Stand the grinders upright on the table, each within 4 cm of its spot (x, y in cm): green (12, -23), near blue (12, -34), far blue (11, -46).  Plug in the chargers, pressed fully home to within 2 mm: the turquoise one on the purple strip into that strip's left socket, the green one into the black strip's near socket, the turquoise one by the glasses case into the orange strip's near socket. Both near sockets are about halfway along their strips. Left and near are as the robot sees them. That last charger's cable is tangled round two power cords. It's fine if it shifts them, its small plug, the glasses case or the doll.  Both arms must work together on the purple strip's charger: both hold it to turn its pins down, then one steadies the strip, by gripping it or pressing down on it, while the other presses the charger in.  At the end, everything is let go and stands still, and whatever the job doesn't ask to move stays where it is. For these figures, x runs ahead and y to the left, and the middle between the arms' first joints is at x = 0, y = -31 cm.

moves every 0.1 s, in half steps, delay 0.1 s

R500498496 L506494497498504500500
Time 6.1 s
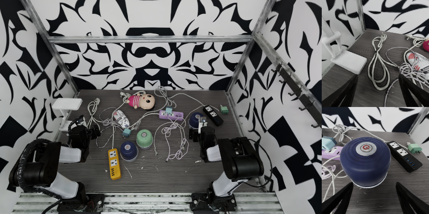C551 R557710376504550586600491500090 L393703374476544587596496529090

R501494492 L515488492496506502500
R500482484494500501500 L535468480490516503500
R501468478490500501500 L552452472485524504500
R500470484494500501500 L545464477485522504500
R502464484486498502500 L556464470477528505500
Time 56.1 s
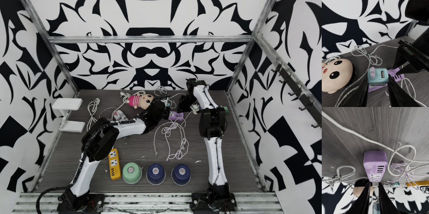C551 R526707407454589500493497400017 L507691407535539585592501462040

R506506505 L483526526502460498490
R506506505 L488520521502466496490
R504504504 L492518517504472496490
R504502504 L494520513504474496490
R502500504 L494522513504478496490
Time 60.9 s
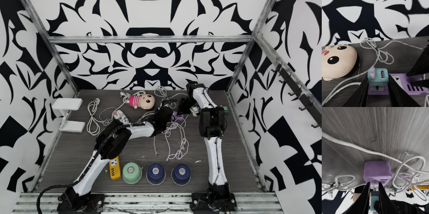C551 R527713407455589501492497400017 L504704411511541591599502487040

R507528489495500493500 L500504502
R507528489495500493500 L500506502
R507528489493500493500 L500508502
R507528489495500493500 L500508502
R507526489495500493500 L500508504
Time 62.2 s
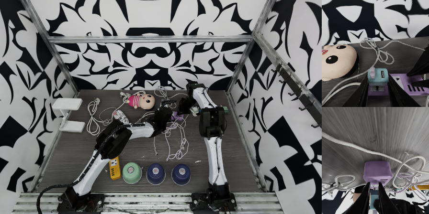C551 R527713407455589501492497400017 L504705411512539591599500487040

R507528489495500493500 L500504498
R507526489495500493500
R507528489495500493500
R507528489493500493500
R507528489493500493500
R507526489495500493500
R507528489495500493500
R507528489493500493500
R507528489493500493500
R507528489495500493500
R507528489495500493500 L494522497496498504490
R507528489493500493500 L491542495493498507490
R507528489493500493500 L487566490491498511490
R507528489495500493500 L481590488488498515490
R507528489495500493500 L478610481484498518490
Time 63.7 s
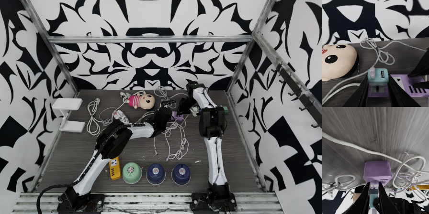C551 R527713407455589501492497400017 L504706411512538592599499488040

R507528489493500493500 L474630477479500522490
R508528487493500493500 L475628473475502523490
R508528487493500493500 L475626471473502525490
R508526487493500493500 L475626469471504527490
R508526487493500493500 L475626469469504527490
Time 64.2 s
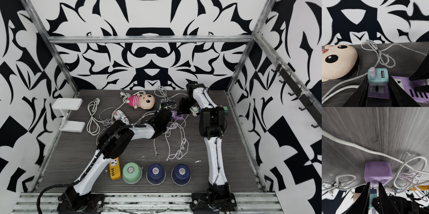C551 R527713408455589501492498400017 L504706412510533594600497491040

R508526485493500493500 L483586476473506521490
R508526485493500493500 L490548481480506516490
R508526487493500493500 L496526483482508514490
R508526487491500493500 L499504488485508510490
R508526487491500493500 L499506488485508510490
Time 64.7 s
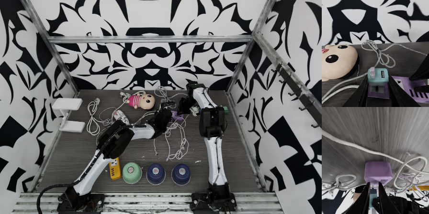C551 R527713408455589501492498400017 L504706412510534594600497490040

R508526487493500493500 L499508488487506511490
R510526487493500493500 L499510488489506509490
R510526487493500493500 L497508488489504509490
R510526487493500493500 L497508490489504509490
R508526487493500493500 L497508490489504509490
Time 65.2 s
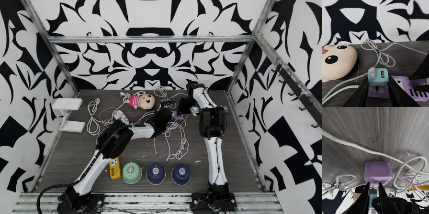C551 R527713408455589501492498400017 L504705412511535593599498489040

R508526487493500493500 L497510490489504509490
R508526487493500493500 L495510491491502507490
R510526487493500493500 L495510493495500506490
R510526487493500493500 L494510495
R510526487493500493500 L496510498
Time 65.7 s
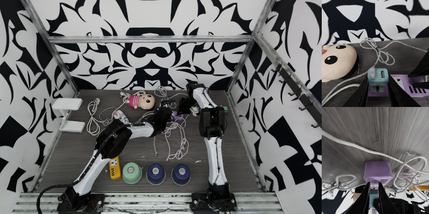C551 R527713408455589501492498400017 L504705412512539591599499487040

R508526487493500493500 L496510498
R508526487493500493500 L496510498
R508526487493500493500 L496510498
R510526487493500493500 L496508498
R510526487493500493500 L496508498
R510526487493500493500 L496508498
R508526487493500493500 L496508498
R508526487493500493500 L496508498
R508526487493500493500 L496508498
R510526487493500493500 L496508500
R510526487493500493500 L492524497496500504490
R510526487493500493500 L491542495493500507490
R508526487493500493500 L487566490491500509490
R508526487493500493500 L482590486486500515490
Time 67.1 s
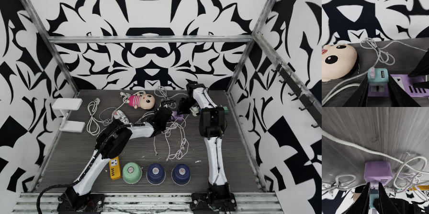C551 R527713408455589501492498400017 L504705412512539591599499488040

R508526487493500493500 L478610481484500516490
R510526487493500493500 L474630479479500522490
R510526487493500493500 L474630479479500522490
R510526487493500493500 L474626479477500522490
R508526487493500493500 L476618479475502521490
